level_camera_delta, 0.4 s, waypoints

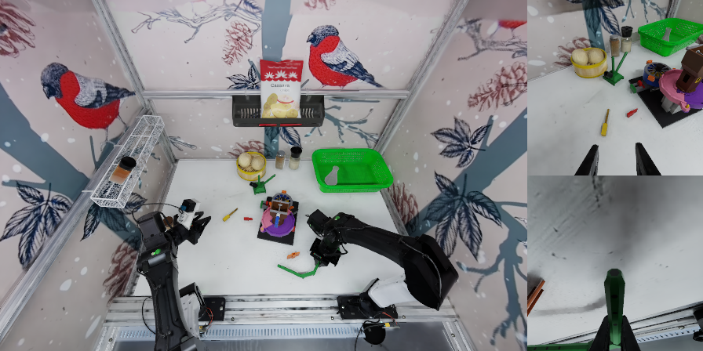R 218 848 272, -15 97 -21, 83 1 -56, 10. L -207 673 375, 52 37 77, 82 1 -57, 31. Camera 901, 0 76 65, 100 -1 0

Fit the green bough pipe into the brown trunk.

R538386525550495483490 L500500500500500500499
